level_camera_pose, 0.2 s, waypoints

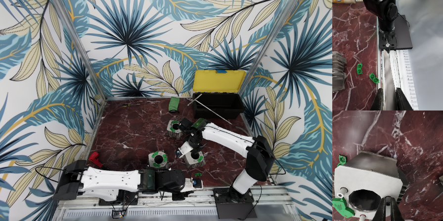R 153 770 324, -1 100 -1, -55 0 84, 7. L 121 717 113, 77 64 -3, -3 -1 -100, 17. Camera 880, 1 78 62, 100 -1 0
R538692331499600499445500584007 L530679278577564497497499400017

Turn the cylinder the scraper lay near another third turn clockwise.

R542693334500600500484500599000 L530679279576565497497499400000
